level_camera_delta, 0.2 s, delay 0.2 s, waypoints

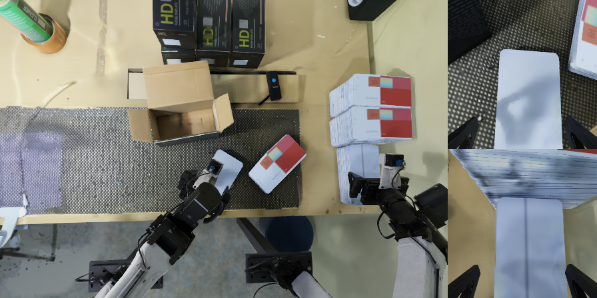R 480 663 -14, 9 83 55, 99 -11 0, 94. L 27 704 -30, 37 82 45, 86 -12 -49, 95. Camera 769, 9 99 9, 100 -9 0

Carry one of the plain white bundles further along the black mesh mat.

R504492502503499497501 L501499502501499500501
